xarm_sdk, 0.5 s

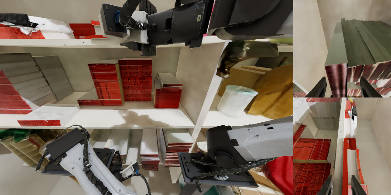R 149 67 796, 46 88 -6, 4 4 100, 31. L 101 164 236, 97 24 -4, -4 0 -100, 56. Camera -138 -12 763, 87 4 -49, 5 -100 0
right.set_servo_cartesian([149.2, 67.2, 795.8, 93.3, -0.9, 152.2])
right.set_gripper_position(285)
left.set_servo_cartesian([100.9, 164.1, 236.3, -92.3, 0.8, -76.2])
left.set_gripper_position(508)

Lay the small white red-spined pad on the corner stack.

right.set_servo_cartesian([144.5, 69.3, 799.0, 90.7, -0.2, 155.1])
right.set_gripper_position(270)
left.set_servo_cartesian([100.9, 163.9, 242.3, -90.0, 0.3, -76.7])
left.set_gripper_position(509)
